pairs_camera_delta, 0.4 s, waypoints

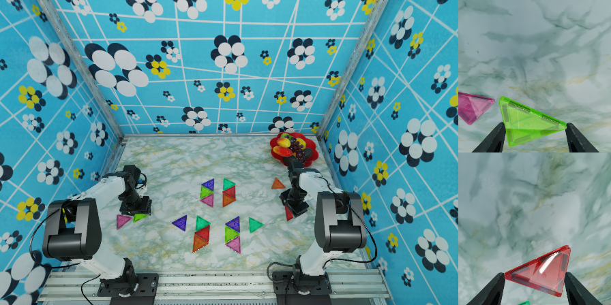R 260 247 900, 0 68 74, 48 65 -59, 62. L -371 258 889, 0 67 74, 100 -3 2, 62. Camera 898, 0 -64 -77

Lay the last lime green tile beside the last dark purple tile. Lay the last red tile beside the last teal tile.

R: position x=-78 y=+37 z=-39 rotation rx=+2.4 ry=-21.1 rz=-23.9 grip=-11 | L: position x=+86 y=+29 z=-29 rotation rx=+1.9 ry=-0.2 rz=+0.4 grip=-12
